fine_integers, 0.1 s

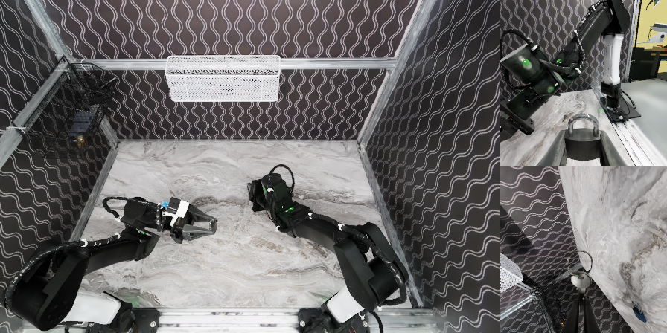R 389 -65 153, 75 47 -46, -57 11 -82, 5. L 196 43 247, -18 -98 6, -98 17 -6, 32. Camera -121 -66 892, 63 0 -78, 0 -100 0
38902,-6499,15329,-15766,13441,-3771,469,19572,4289,24658,10043,-12775,11485,3200

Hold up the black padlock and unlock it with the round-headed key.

35838,-7618,9070,-18490,16146,-2493,0,19571,4289,24659,10042,-12779,11481,0
